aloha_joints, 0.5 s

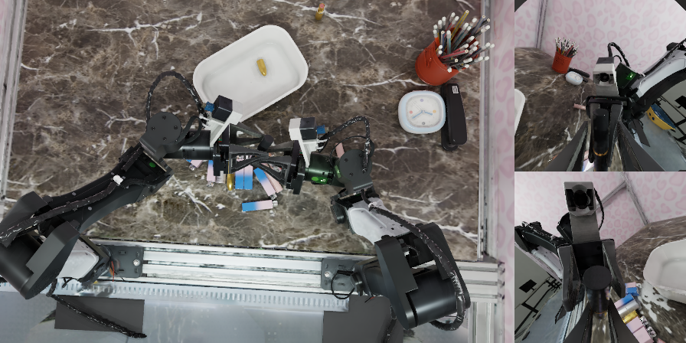R joints 21 90 19 69 -61 33, 236 -50 163, 12 99 -2, 80 -10 -59, 18. L joints -38 95 41 47 50 -25, 255 -51 195, 4 -100 -7, -85 -7 52, 41. Camera 130 -51 998, 10 0 -100, 6 -100 0
[-0.657, 1.662, 0.716, 0.824, 0.875, -0.438, 0.43, 0.373, 1.568, 0.329, 1.212, -1.068, 0.584, 0.20]

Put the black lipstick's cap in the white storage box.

[-0.670, 1.681, 0.735, 0.845, 0.827, -0.447, 0.00, 0.373, 1.568, 0.329, 1.214, -1.068, 0.584, 0.00]
